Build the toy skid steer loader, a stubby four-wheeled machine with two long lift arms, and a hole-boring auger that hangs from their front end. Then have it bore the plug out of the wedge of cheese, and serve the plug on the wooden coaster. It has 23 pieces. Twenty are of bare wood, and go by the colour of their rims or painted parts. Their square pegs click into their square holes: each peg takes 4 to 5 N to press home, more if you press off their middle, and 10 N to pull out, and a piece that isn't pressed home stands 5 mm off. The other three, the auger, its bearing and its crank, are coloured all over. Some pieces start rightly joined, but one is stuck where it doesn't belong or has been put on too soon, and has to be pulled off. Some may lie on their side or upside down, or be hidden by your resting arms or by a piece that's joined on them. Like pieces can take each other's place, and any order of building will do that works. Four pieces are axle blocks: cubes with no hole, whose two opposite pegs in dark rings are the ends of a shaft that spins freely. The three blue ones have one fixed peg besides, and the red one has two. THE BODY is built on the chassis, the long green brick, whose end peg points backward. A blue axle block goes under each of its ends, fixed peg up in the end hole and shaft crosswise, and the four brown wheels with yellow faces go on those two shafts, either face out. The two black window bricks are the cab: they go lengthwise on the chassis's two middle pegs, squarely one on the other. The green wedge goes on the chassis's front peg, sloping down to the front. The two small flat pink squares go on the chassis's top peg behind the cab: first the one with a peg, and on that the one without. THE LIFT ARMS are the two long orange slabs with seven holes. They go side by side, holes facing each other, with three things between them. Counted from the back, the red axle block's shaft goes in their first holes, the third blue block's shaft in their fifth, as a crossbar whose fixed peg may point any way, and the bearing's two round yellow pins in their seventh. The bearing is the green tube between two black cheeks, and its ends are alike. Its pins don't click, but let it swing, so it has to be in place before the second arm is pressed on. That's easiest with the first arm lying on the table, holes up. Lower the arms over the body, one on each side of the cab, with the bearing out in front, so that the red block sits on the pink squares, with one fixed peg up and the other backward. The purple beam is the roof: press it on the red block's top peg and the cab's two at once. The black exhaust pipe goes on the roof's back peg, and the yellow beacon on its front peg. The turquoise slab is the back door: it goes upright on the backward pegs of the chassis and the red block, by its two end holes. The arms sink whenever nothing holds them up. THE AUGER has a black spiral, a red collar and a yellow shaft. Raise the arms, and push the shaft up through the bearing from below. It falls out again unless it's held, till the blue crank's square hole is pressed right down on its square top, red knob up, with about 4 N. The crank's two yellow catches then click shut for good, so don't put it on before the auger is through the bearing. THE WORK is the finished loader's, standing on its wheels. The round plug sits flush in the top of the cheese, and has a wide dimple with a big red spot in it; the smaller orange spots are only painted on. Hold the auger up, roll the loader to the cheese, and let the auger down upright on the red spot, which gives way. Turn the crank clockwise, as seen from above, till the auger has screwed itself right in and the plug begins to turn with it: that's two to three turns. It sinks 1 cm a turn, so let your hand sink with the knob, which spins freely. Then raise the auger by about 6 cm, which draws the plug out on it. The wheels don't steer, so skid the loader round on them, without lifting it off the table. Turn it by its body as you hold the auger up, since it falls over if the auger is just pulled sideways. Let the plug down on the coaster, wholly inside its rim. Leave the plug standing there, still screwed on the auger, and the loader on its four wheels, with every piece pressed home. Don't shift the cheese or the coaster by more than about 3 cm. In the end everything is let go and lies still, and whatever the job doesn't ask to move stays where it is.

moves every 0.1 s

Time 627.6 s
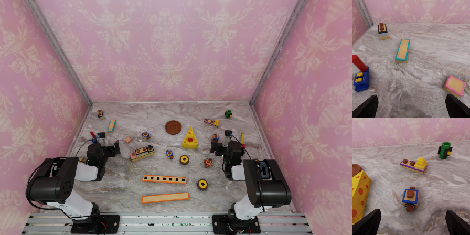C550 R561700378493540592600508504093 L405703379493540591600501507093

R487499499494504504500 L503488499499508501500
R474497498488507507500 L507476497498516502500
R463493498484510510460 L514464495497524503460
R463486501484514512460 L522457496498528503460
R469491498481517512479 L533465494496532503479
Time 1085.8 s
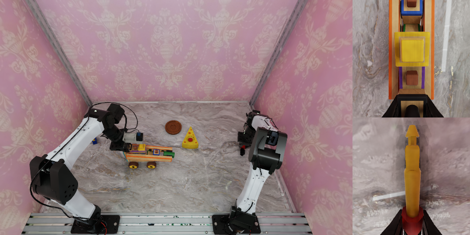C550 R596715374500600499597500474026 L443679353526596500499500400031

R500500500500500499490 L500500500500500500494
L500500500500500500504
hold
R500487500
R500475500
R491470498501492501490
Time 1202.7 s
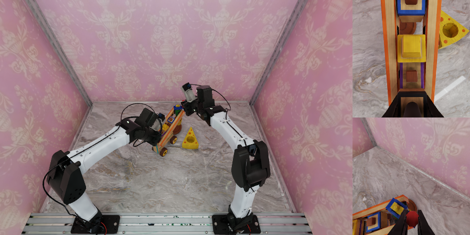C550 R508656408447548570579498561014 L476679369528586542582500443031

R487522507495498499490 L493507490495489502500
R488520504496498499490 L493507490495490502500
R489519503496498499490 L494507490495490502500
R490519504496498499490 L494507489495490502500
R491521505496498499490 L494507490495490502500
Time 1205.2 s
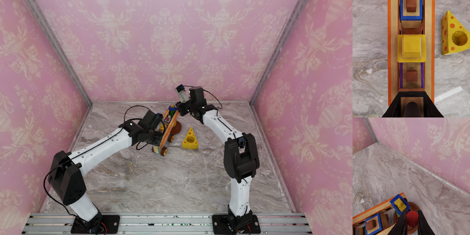C550 R501664413446551566577500563014 L476679368521586547591500459031

L496507491495501502500
L496507491495501502500
L496507491495501502500
L496507491495501502500
L497507491495501502500
L497507490495501502500
L497507490495501502500
L496507491495501502500
R501501499 L496507490494502502500
R501503497 L496508489493504503500
R501507497 L497507489493504503500
R502511498 L498507489493504502500
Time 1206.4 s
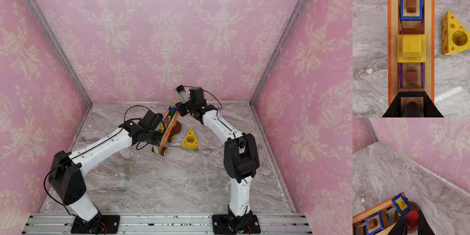C550 R501665412445552566577501564014 L476679369521586547591500459031

R501512498 L498507490494503502500
R501511500 L498507490494503502500
R502510501 L498507490494504502500
R502511501 L498507490494503502500
R502509501 L498507490494503502500
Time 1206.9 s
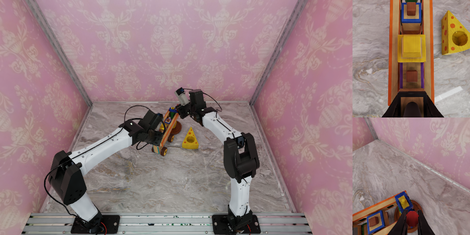C550 R501668412445552565577501564014 L476679369521586547591500459031

R502509501 L498507490494503502500
R502510501 L498507490494503502500
R502512501 L498506490494503502500
R502512501 L498506490494503502500
R502510501 L498507490494504502500
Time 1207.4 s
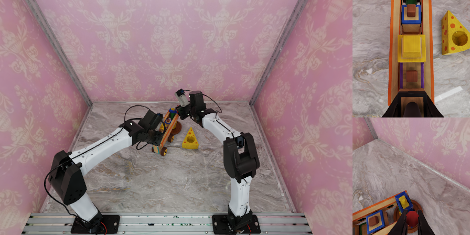C550 R501670412445551566577501564014 L476679369521586547591500459031

R502509502 L498507490494503502500
R502508502 L498506490494503502500
R502508501 L498507490494503502500
R502508501 L498507490494503502500
R502508501 L498507490494503501500
R502506501 L498506490494503501500
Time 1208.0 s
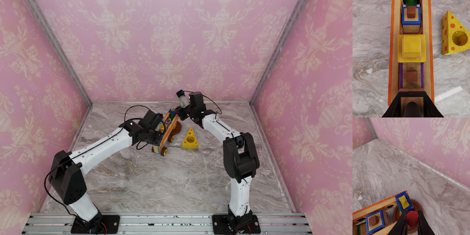C550 R501671412445551566577501564014 L476679369521586547591500459031

R502504502 L498507490494504502500
R502503502 L498507489494504502500
R502503501 L498507490494503502500
R501503501 L498507490494503501500
R501503501 L498506490494503501500
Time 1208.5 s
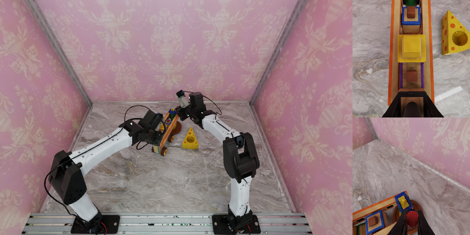C550 R501671412444550566577501564014 L476679369521586547591500459031

R501503501 L498507490494504502500
R501502500 L498507489494504502500
R500502500 L498507490494503502500
R500502500 L498506490494503501500
R501502500 L498507490494503501500
R501502501 L498507490494504502500
R501502500 L498507489494504502500
R500502500 L498507489494503502500
L497506491495502502514
R500500500 L497505493496501502500
L498503494497501501530
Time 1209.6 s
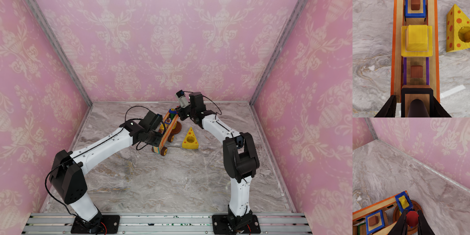C550 R501671412444550566577500564014 L474681368516587546592504461048

R500500500500500500490 L500500500500500500521
L500500500500500500511
L505501496
L505501496499503499500
L505501496499503499500
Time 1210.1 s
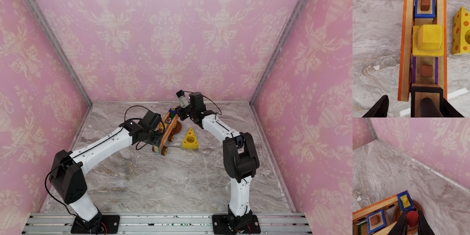C550 R501671412444550566577500564014 L472680369514587548593505464064

L505496496499503499500
L505491495499503499500
L506484493499503499500
L508477490499503499500
L508468486499503498500
L510458484500503496500
L512448484502503494500
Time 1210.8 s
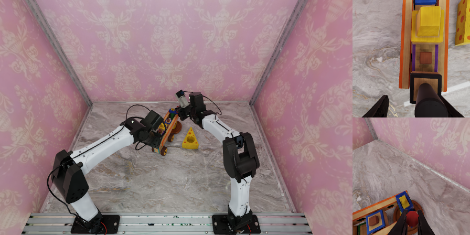C550 R501671412444550566577500564014 L471678365507590542592510463064

L513439487505503491500
L511439486506503490500
L507440484506502490500
L505443484506502489500
L505442485507502488500
